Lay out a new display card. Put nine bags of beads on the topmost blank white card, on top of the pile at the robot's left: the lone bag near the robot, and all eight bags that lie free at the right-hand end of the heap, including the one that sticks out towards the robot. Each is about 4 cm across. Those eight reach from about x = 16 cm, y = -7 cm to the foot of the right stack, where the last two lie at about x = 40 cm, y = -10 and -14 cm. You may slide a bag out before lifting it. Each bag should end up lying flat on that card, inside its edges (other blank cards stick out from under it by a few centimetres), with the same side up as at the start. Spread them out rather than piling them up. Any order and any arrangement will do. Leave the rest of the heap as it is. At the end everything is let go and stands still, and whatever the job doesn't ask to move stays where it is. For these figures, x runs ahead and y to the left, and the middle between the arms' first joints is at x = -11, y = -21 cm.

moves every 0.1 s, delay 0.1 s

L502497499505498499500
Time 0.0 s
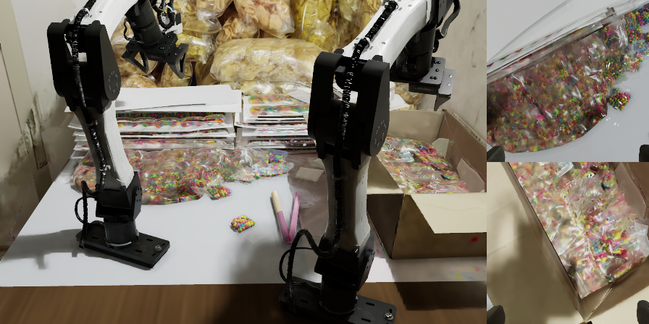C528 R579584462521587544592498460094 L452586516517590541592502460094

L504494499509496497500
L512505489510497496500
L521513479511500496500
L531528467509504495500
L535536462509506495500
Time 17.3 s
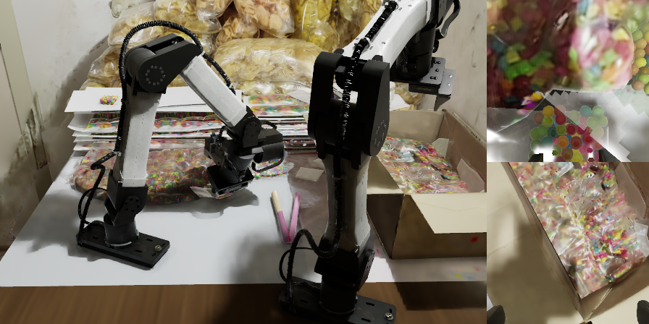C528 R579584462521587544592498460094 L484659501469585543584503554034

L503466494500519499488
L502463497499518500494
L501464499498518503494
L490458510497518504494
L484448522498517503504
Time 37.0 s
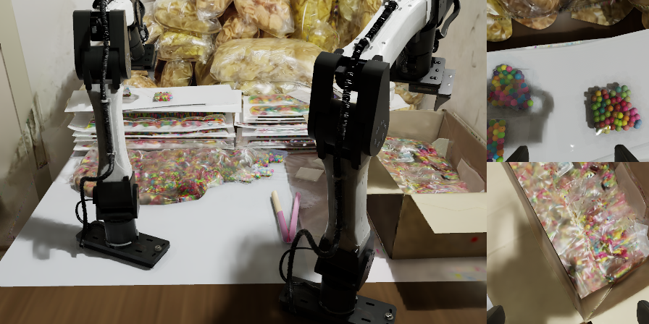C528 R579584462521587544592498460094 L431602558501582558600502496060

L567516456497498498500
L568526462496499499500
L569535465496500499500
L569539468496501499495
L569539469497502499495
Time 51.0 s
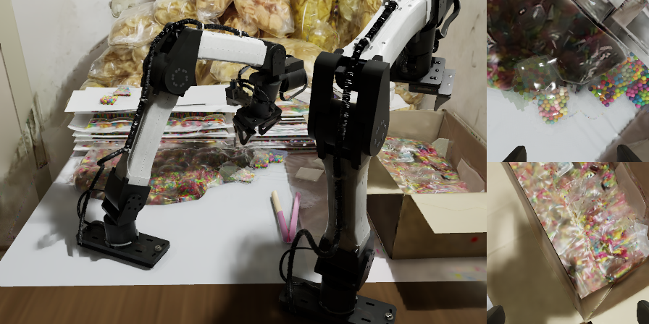C528 R579584462521587544592498460094 L505633521479592532570492571063

L486553491497486512500
L481542495497490512500
L480536496497493512500
L481530496496496512500
L482528496496497512500
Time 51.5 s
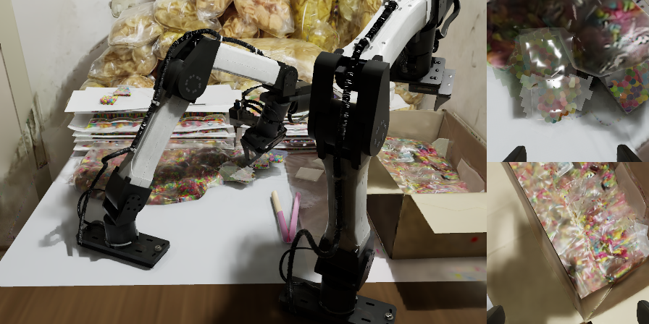C528 R579584462521587544592498460094 L507643519474592528560493579063

L482527495496498512500
L482526495496499512500
L483525495496499512500
L482525495496499512500
L483522496496500511500
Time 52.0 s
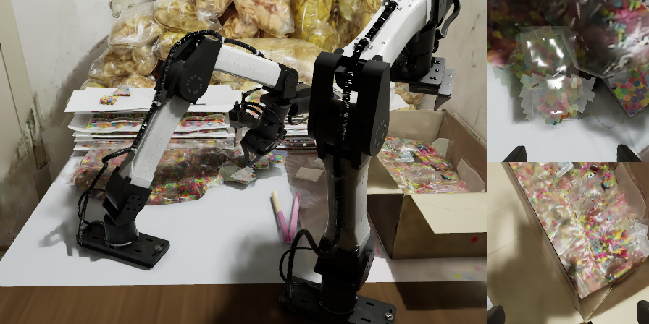C528 R579584462521587544592498460094 L506645518472592526559495580063

L486514497498500509500
L491504500500500505500
L494498500500500503500
L495498499
L496498499
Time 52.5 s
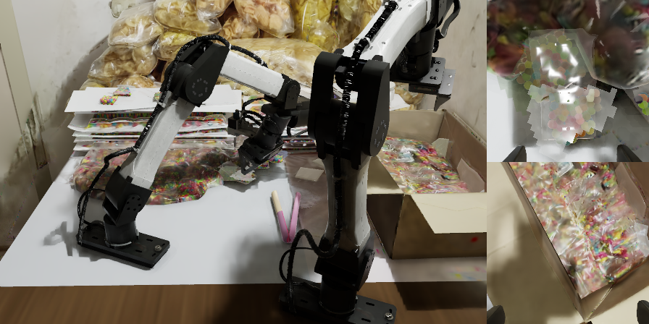C528 R579584462521587544592498460094 L503650518465590525559501581063

L497499499
hold
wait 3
L503505504501500498500
L506510509503501496500
L501519510502500497500
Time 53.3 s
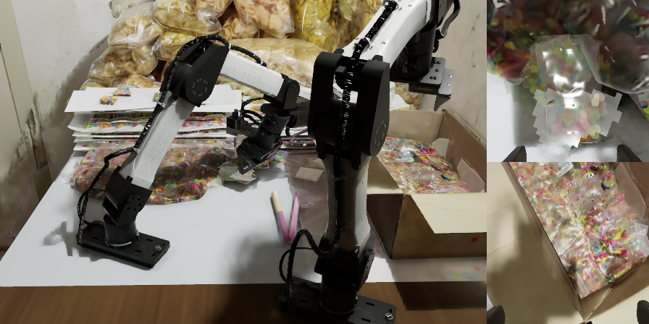C528 R579584462521587544592498460094 L502650518463590524559503581063

L497526511502500498500
L497525510
L498523508501501498500
L503516507
L506510506501501498500
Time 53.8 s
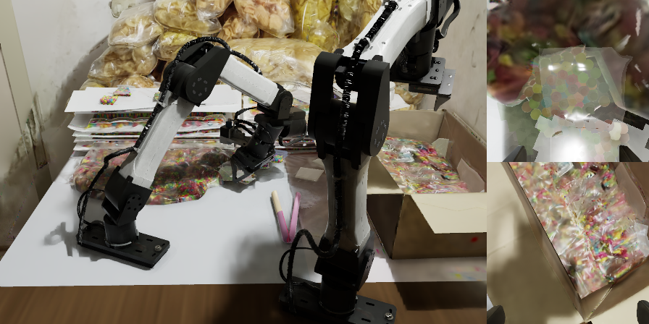C528 R579584462521587544592498460094 L497657518461590522557504582063

L507507506501502498500
L507506505501502498500
L508504506502502497500
L508503506502502497500
L508503506502502497500
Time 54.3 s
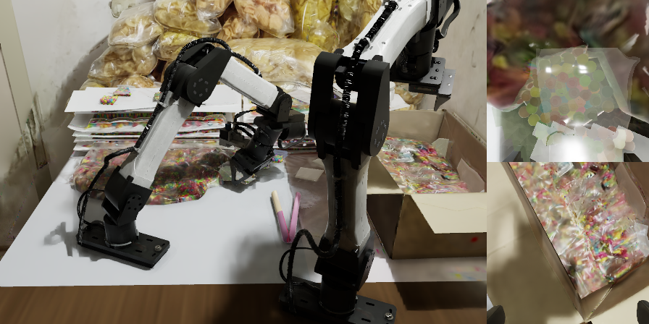C528 R579584462521587544592498460094 L497659519461590522557504582063

L506503505
L505502503
L503502502
hold
hold
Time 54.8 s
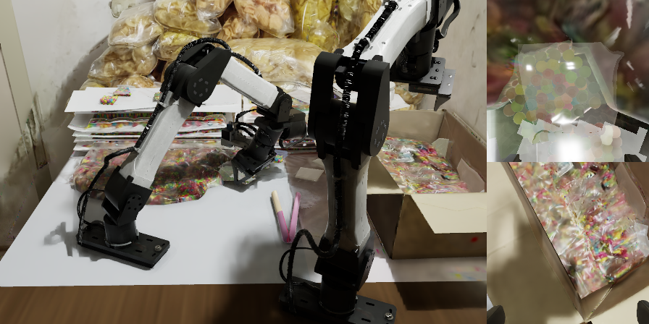C528 R579584462521587544592498460094 L499659520464590524558502581063

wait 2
L500501500500500500494
L501501500500500500494
L500501499499499500488
L499501498499499500488
L500501498499499500488
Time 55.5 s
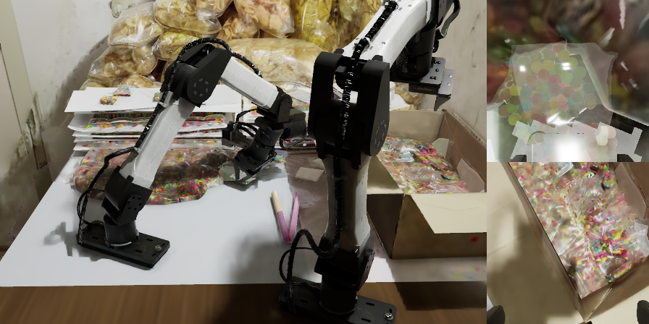C528 R579584462521587544592498460094 L499660521464590525558501581052

L500501498499499500488
L500501498499499500488
L500501498499499500488
L500501498499500500488
L500501498499500500494
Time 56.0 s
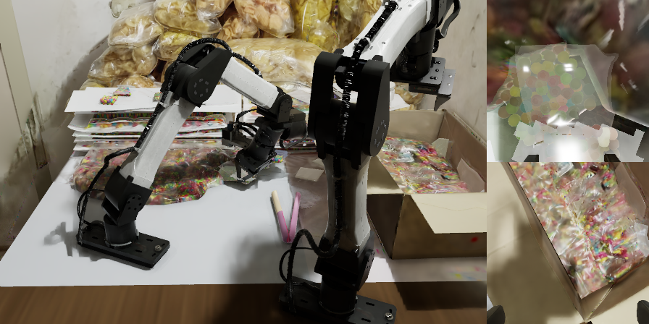C528 R579584462521587544592498460094 L499660521464590525558501581040

L500501498499500500494
L500501498499500500494
L500501498499500500504
L503489499498506499500
L505478499498512498500
L505469498498516499500
L504460496498518499500
